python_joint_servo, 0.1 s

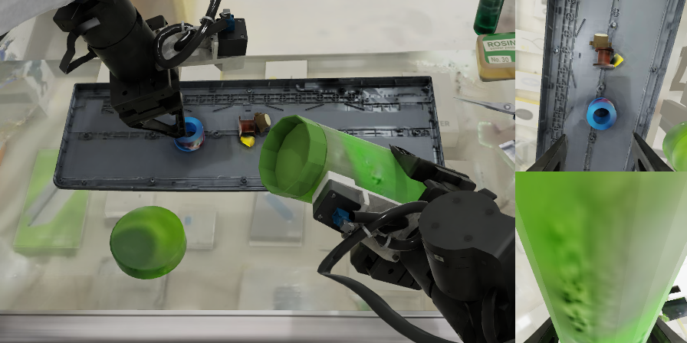R joints 50 84 16 46 26 -39, 280 -86 90, 86 38 -33, 49 -50 71, 72. L joints -19 121 98 -59 14 61, 404 132 69, 7 -26 -96, -99 -17 -2, 58. Camera -110 -21 694, 56 7 -82, 3 -100 -7
right.servo_j([0.878, 1.471, 0.282, 0.804, 0.446, -0.684])
right.gripper.move(0.072)
left.servo_j([-0.327, 2.104, 1.710, -1.031, 0.241, 1.060])
left.gripper.move(0.058)

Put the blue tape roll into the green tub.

right.gripper.move(0.061)
left.servo_j([-0.340, 2.166, 1.713, -1.003, 0.236, 1.047])
